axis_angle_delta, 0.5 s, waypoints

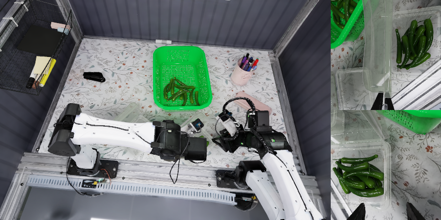R 147 -198 99, 32 56 -76, 71 -67 -19, 50. L 92 -18 169, 48 -10 -87, -68 -67 -30, 1. Camera -158 12 854, 48 2 -88, 8 -100 2

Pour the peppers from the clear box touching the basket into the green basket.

right position: 0.4 0.0 0.0; rotation: 0.26 -0.85 -0.46 2.4
left position: 0.0 0.0 0.0; rotation: 0.29 -0.45 -0.85 0.6; gripper: 0.0
